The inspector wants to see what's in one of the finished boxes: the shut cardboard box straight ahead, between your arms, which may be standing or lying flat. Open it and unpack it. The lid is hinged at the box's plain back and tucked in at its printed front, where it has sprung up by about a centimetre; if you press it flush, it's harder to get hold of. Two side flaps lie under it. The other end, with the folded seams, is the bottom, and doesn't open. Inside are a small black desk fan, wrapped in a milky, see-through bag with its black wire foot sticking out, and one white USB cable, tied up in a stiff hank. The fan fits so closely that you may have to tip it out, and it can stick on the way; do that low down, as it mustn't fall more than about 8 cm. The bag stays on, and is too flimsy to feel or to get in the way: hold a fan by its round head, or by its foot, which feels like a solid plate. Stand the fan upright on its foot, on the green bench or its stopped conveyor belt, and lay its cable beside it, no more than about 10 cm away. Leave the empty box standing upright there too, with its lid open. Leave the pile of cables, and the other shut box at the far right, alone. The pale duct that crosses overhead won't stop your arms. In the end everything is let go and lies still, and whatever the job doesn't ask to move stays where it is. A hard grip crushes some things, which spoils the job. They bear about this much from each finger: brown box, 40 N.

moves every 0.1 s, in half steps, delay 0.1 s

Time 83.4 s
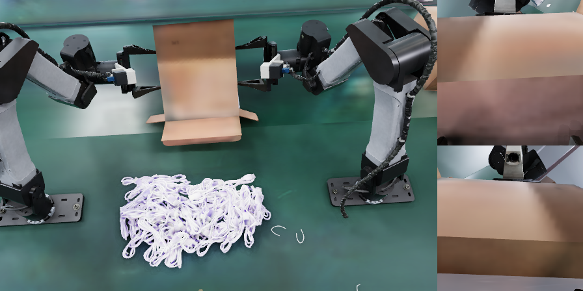C564 R510669389400505494492424565086 L462671388599506509502573432085

R488480473506492502500 L528464456516520495500
R488480473504492502500 L528464456514520495500
R488480473504492502500 L528464456514520495500
R488480473504492502500 L528464456514520495500
R488480473504492502500 L528464456514520495500
R488480473504492502500 L528464456514520495500
R488480473504492502500 L528464456514520495500
R488480473504492502500 L528464456514520495500
R488480473504492502500 L528464456514520495500
R488480473504492502500 L528464456514520495500
R488480473504492502500 L528464456514520495500
R488480473504492502500 L528464456514520495500
R500500500500500500500 L500500500500500500500
hold
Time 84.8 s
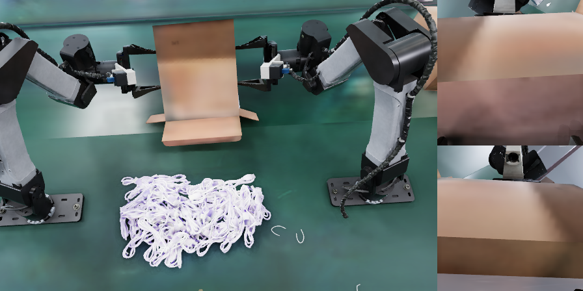C564 R510669389400505494492424564086 L462671388599506510502574433085

hold
L502496494
L503494492
L503494492
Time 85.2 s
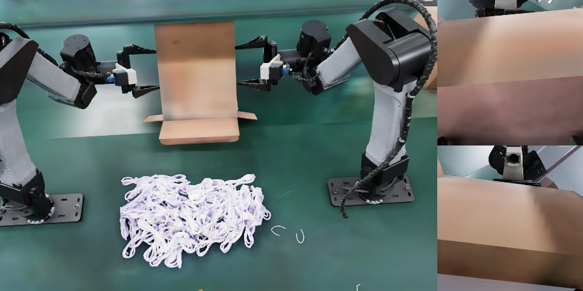C564 R510669389400505494492423564086 L462671388599506511503573432085

L503494492
R497498494500498500500 L507492489502506500500
R493496489500496498500 L511492485502508500500
R489496485500494498500 L516492481502510500500
R485494483500492498500 L518490477502512502500
R486486473508492499500 L519482469512512501500
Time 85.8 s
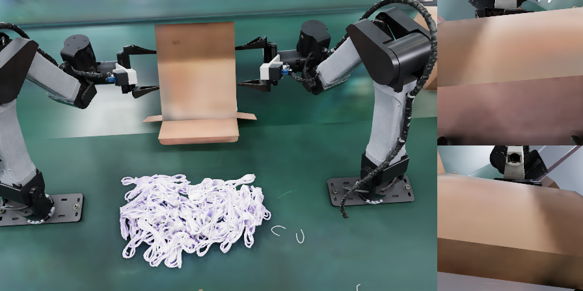C564 R510670389400506494492423564086 L462672388599507511503573432085

R487478463518492499500 L519474459520512502500
R488472455526492502500 L520466451530512500500
R488472447532492503500 L521464446534512501500
R489480459524494502500 L524468454528512498500
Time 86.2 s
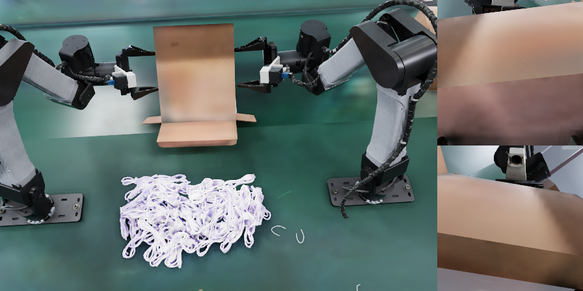C564 R510668386400507493491419558086 L461671386599508511501577436085

R491482461522494502500 L524470456528512498500
R489484463522494502500 L524472456528512498500
R489484459522494502500 L524472454528512498500
R489484465518494503500 L523474460522512498500
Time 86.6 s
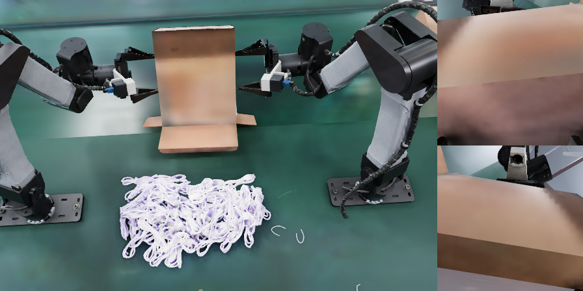C564 R510667383400507494491414550086 L461670383599508512500583444085

R489486465518494503500 L523476460522512498500
R489486463518494503500 L524476458524512498500
R489484459520494504500 L524474454526512498500
R489484461520494502500 L524476456524512498500
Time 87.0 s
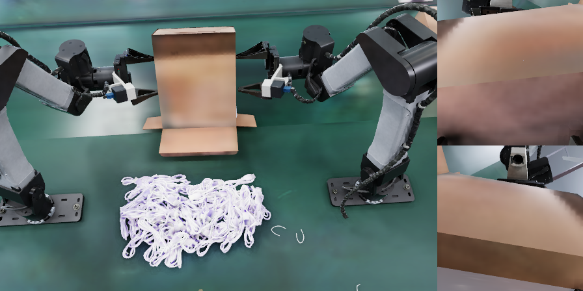C564 R510667381400507494491410544086 L462669381599508512499587450085

R489484469514494503500 L523478462518510497500
R488486475510494503500 L523480468514510497500
R488486479508494503500 L522480472512510497500
R488486479506494502500 L522480472510512497500
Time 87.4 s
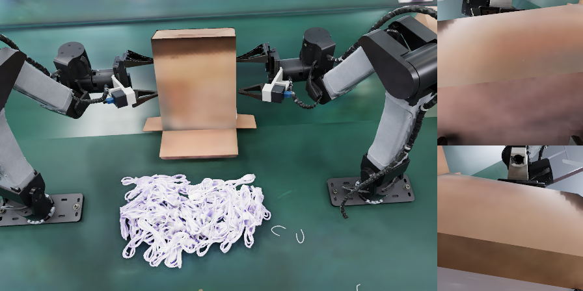C564 R510667379400507494491409539086 L462668380599508512499589454085

R488486479506494502500 L522480472510512497500
R488486479506494502500 L522480472510512497500
R488486479506494502500 L522480472510512497500
R488486479506494502500 L522480472510512497500
R488486479506494502500 L522480472510512497500
R488486479506494502500 L522480472510512497500
R488486479506494502500 L522480472508512497500
R488486479506494502500 L522480472508512497500
R488486479506494502500 L522480472508512497500
R500500500500500500500 L500500500500500500500
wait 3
R495498494 L506498495
R491498489500496500500 L511496491500504500500
R489496485500494498500 L513496487500506502500
R486496481500492498500 L517496483500508502500
R486480481508492499500 L517478483508508503500
R486464479516494499500 L517462483516508501500
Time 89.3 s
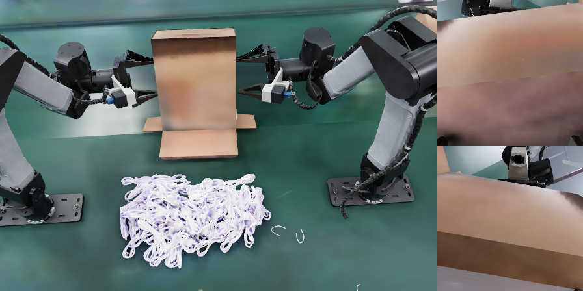C564 R510667379400508494491408538086 L462668380599508512498590456085

R486462477522494500500 L518458481524508502500
R486462479530494502500 L518456481532508501500
R488476479530494502500 L518460477536508499500
R488488479530496502500 L520462472538510497500
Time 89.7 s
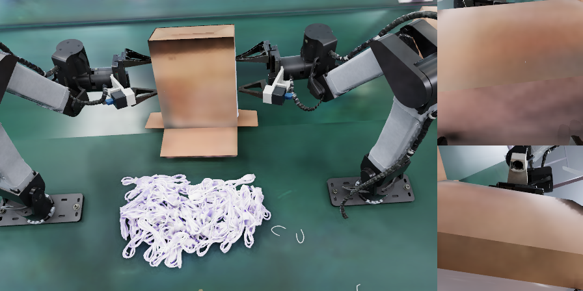C564 R510663377401508493490405528086 L461667380599510513496592461085

R490498473530496502500 L521468464540510497500
R493502469530498502500 L522470456543512495500
R492504471522498502500 L524468458539514495500
R494506479514500501500 L523474464533512495500
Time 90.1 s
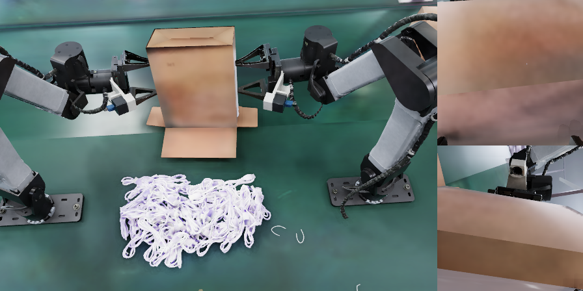C564 R510663374401508491491401513086 L461667378598510515495596473085

R493510487510502499500 L521480470526512496500
R495516490508504499500 L521486468524512496500
R495520492506504499500 L521490468520512496500
R495524494504506498500 L521496468520510496500
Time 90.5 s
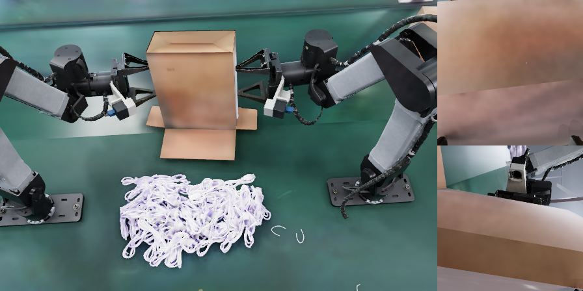C564 R510663372401507490492401507086 L461667377598509516494597478085

R494524498502506498500 L520496472516510495500
R494522500498508498500 L520496474514510497500
R494520501496508496500 L518496475510510497500
R494518501494508496500 L518496475508510499500
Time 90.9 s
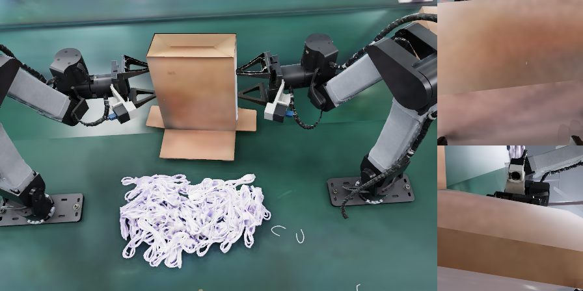C564 R510664371401506490493400503086 L461667376598507516495598483085

R496516506494508496500 L518496475506512499500
R496516506494508496500 L518496475506512499500
R496516506492508495500 L518496475506512499500
R496516506492508495500 L518496475506512499500
R496516506492508495500 L518496475506512499500
R496516506492508495500 L518496475506512499500
R496516506492508495500 L518496475506512499500
R496516506492508495500 L518496475506512499500
R496516506492508495500 L518496475506512499500
R496516506492508495500 L518496475506512499500
R494494505492508495500 L520474476506512499500
R492474505492508495500 L522454476506512499500
R492454505492508495500 L522434476504512498500
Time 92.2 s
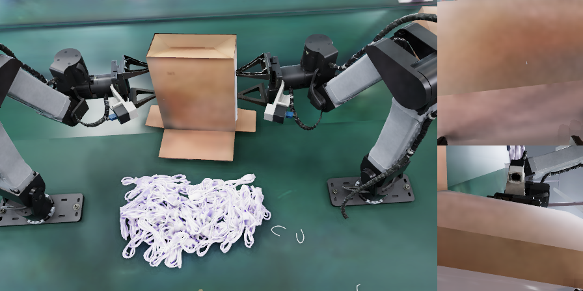C564 R510664371401507490493400504086 L461667376598508516495598483085

R491436507496508496500 L522414476508512497500
R491450515496510498500 L522424480510512495500
R493474517496510496500 L522448480508512497500
R493528515492510495500 L522502478506512499500
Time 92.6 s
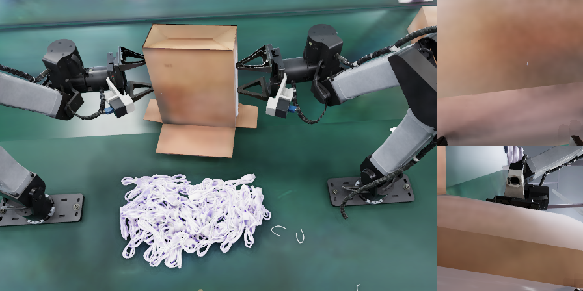C564 R510656370401506489493400503086 L461659376598508517495599484085

R493562515492510495500 L522536476506514497500
R493586515494510496500 L522560476508514497500
R495576514494510496500 L523550466510518495500
R500500500500500500500 L500500500500500500500
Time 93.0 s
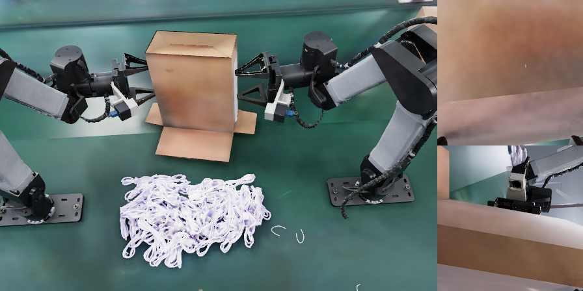C564 R509663369401508487492401506086 L461668378598510519494598480085

R500500500500500500500 L500500500500500500500
hold
R502500504
R503498508496506498500
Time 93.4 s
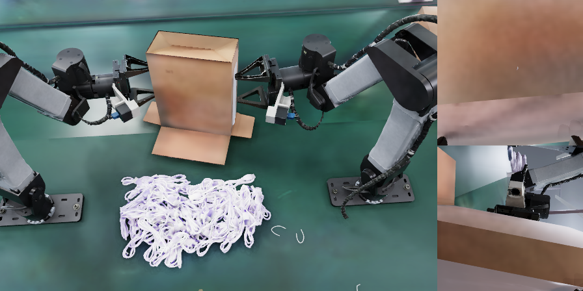C564 R509664368401507484492400504086 L461669378598509519494598481085

R503498510496506498500
R503498510498506498500
R497496510498506498500 L507498493
R493494507498506498500 L513496489
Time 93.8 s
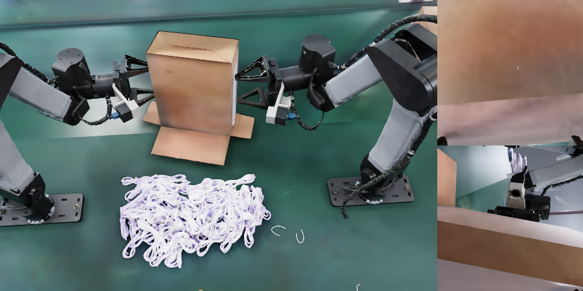C564 R509664368402507484492400505086 L461669378598509519494598482085

R493494507498506498500 L511496491
R493494507500506500500 L511496489
R495484516502510502500 L511484483502508498500
R496476524504512502500 L514470479502512496500
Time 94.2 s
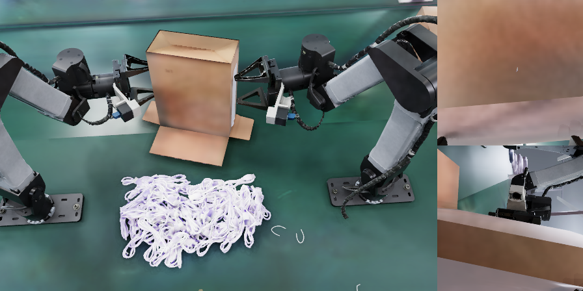C564 R509664367402508483491401506086 L461669379597509521494598482085

R498470530506514504500 L516462475504516494500
R499468536507516507500 L518456471507520493500
R499472536507516507500 L518456473509520493500
R501474540507516507500 L519450469511524491500
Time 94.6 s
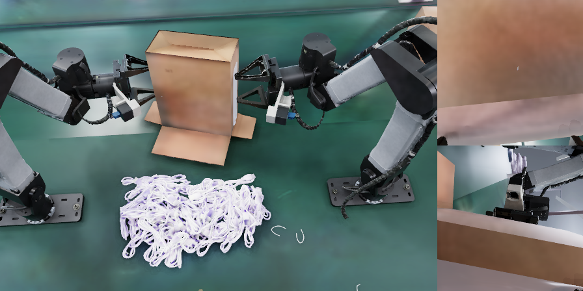C564 R509663367402507484492400505086 L462669379597510520494598481085

R500476544509518507500 L519444467513526489500
R500476544509518507500 L519444467515526489500
R498476544509518509500 L519444465515526487500
R496478544511518509500 L519444465517528487500
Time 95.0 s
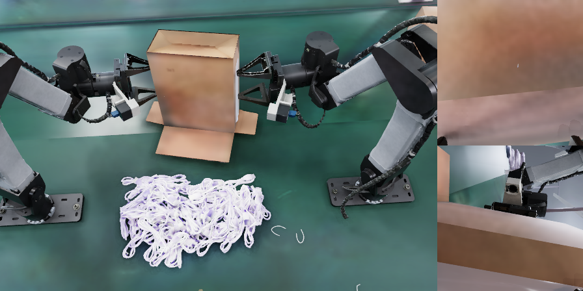C564 R510662369401506486493400503086 L462668378598509516495598481085

R496478544511518509500 L519444465517526487500
R495482540509516507500 L519448467517524489500
R493484534505514506500 L516456471515522491500
R492488527504512504500 L516460477513518493500
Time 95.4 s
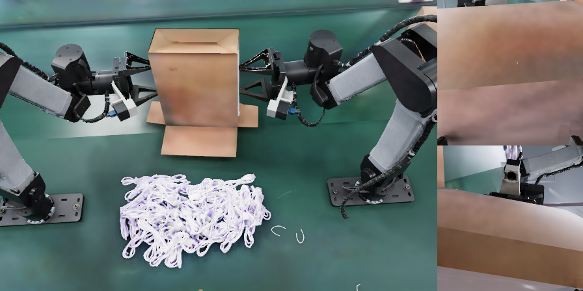C564 R511661372401504491496400500086 L463665376599505511496599484085

R490488521504508504500 L516462481511514493500
R489490517504506504500 L513464485511510493500
R489490513 L513466489511508493500
R489492509 L513466491508506495500
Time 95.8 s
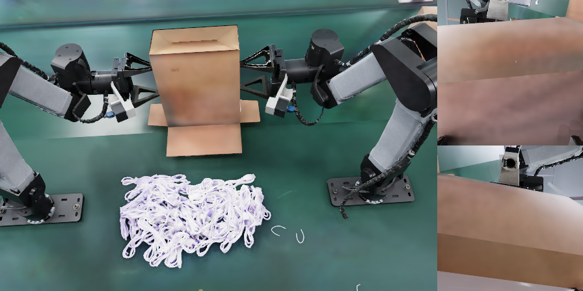C564 R511660375400503495497400499086 L463664374600504506497599486085

R490494505 L513470493508506495500
R490494505 L513470493506506495500
R490494505 L513470493506504495500
R490494505 L512470495506504495500
R490494505 L512472495506504495500
R490494505 L512472495506504495500
R490496505 L512472495506504497500
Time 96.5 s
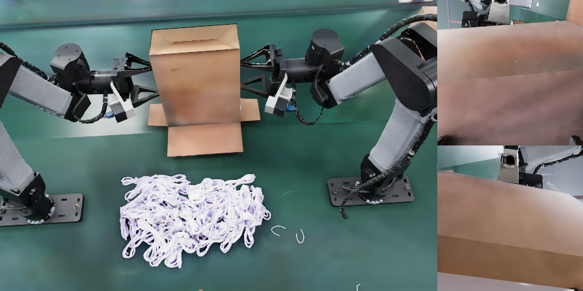C564 R511660375400503495497400498086 L463663374600504506497599487085

R490496505 L512472495506504497500
R490496505 L512474495506504497500
R490496505 L512474495506504497500
R490496505 L512472495506504497500
R490496505 L512472495506504497500
R490496505 L512474495506504497500
R490496505 L512474495506504497500
R500506504 L504484494506504497500
R506516504 L497492494506504497500
R512522505 L493500493506504497500
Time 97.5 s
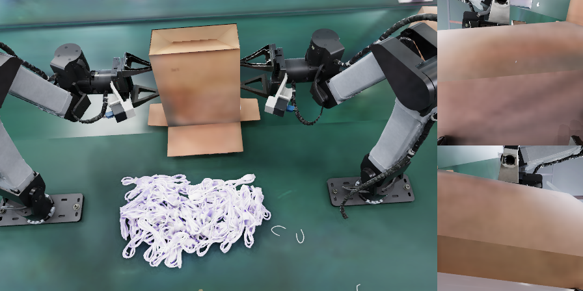C564 R511660375400503495497400498086 L463663374600503506497599487085

R516524503 L488506495506504497500
R518520501 L484508497
R520518500 L482512501
R516524497488502499500 L484514501498494500500
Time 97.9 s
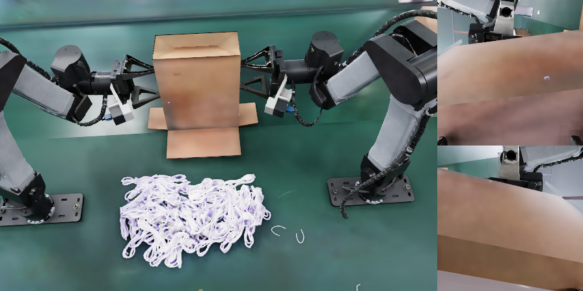C564 R511662376400502495498400497086 L463663372600501501499600491085

R514530497476502498500 L486518499496490500500
R514530499472504498500 L488520499496488500500
R514528499472506500500 L490518503496488500500
R514522499478504498500 L489512509494488500500
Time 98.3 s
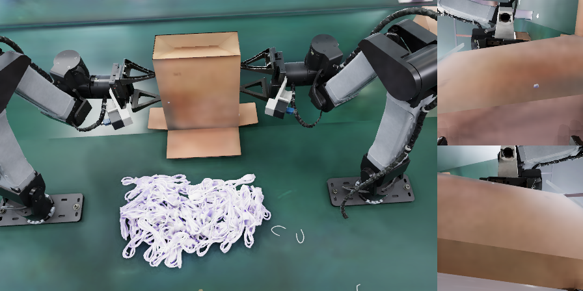C564 R512664375400502495498400503086 L463665370600501499499600493085

R512518501486504499500 L489508513494486500500
R512514503490504499500 L489508515492486501500
R512514503492504499500 L489510515490488501500
R512514503492504499500 L489510515490488501500
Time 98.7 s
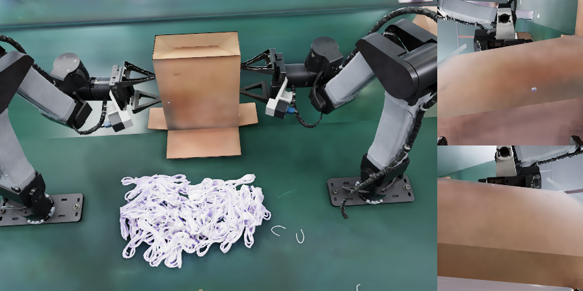C564 R512664375400501495499400508086 L463665369600500500500600495085

R512516503492504497500 L491510513490490501500
R512514503494504498500 L493508509494492501500
R508508503 L493504507496494502500
R504506502 L496502506
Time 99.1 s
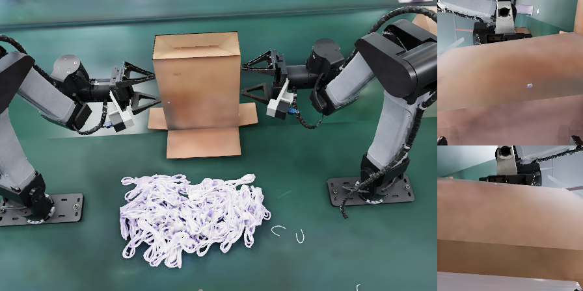C564 R513666375400502496498401511086 L462666370600500504500600491085

L496500504
hold
hold
hold
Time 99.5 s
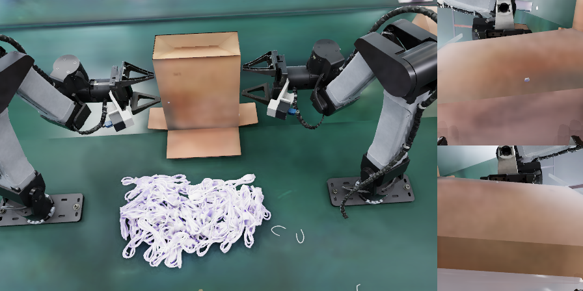C564 R513666375400502497498401512086 L462667371600501505500599490085

L500496498
L500494498
L500494498
L500494498
L500494498
L500496500
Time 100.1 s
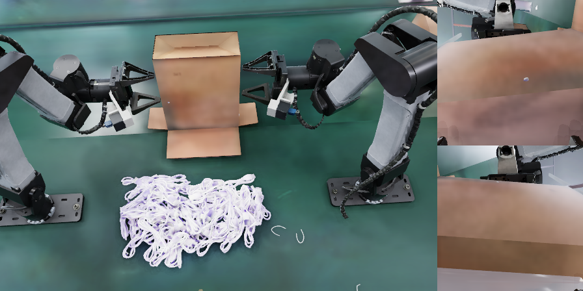C564 R513666375400502497498401512086 L462667371600501505499599489085

hold
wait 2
R495498514488500501500 L505496514488500499500
R490496527474500500500 L510496529476500498500
R488496525476500500500 L512496527476500498500
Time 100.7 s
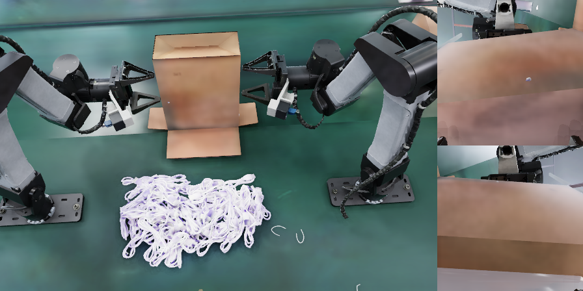C564 R513667376400502497498401514086 L462666371600501505500599489085

R486492519484500501500 L510502519480500498500
R484496503490496499500 L514514505484504503500
R478498498494494498500 L518516499486506505500
R482498501496494498500 L518516499488506503500
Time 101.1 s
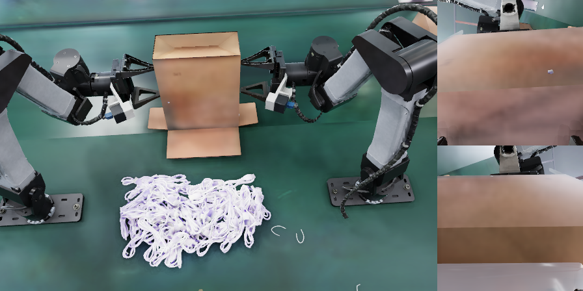C564 R512666378400501497498402521086 L463664374600500505501599484085

R484500499496496498500 L514514499492504503500
R488490499 L512498497494504501500
R490478499 L512484499494504501500
R490466499 L510466499
